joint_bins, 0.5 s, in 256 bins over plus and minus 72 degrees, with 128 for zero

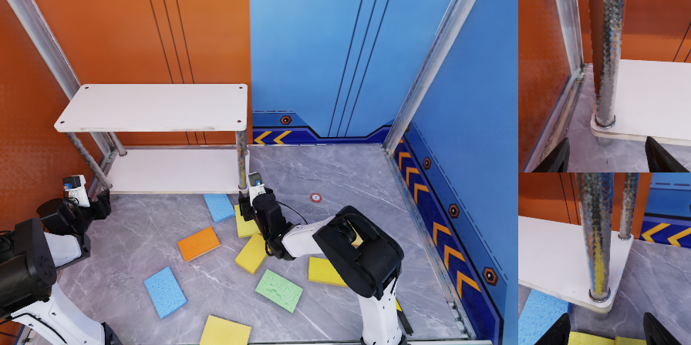R joints 40 116 55 45 20 6, 441 -9 111, 91 31 -27, 33 -95 0, 64. L joints 29 106 40 50 23 6, 439 472 117, 96 9 -27, 9 -100 1, 65. Camera -75 -26 810, 65 -1 -76, -2 -100 0

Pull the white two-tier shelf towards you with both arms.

128 128 128 128 128 128 169 128 128 128 128 128 128 170
